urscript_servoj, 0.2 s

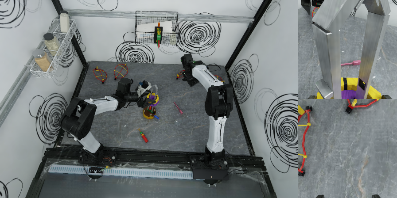R joints 15 122 105 -54 23 73, 487 -239 130, 41 -30 -86, -83 -51 -21, 50. L joints -26 92 45 19 47 14, 312 18 176, 24 -92 -31, -95 -29 12, 66. Camera -197 24 930, 55 1 -84, 4 -100 1
servoj([0.2621, 2.1239, 1.8381, -0.9364, 0.4080, 1.2679]) # right
rq_move(114) # right
servoj([-0.4499, 1.6108, 0.7871, 0.3318, 0.8262, 0.2461]) # left
rq_move(67) # left

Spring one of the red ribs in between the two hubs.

servoj([0.2404, 2.2314, 1.8939, -0.9144, 0.6146, 1.4902]) # right
rq_move(120) # right
servoj([-0.4495, 1.5922, 0.8150, 0.3907, 0.8475, 0.2316]) # left
rq_move(182) # left
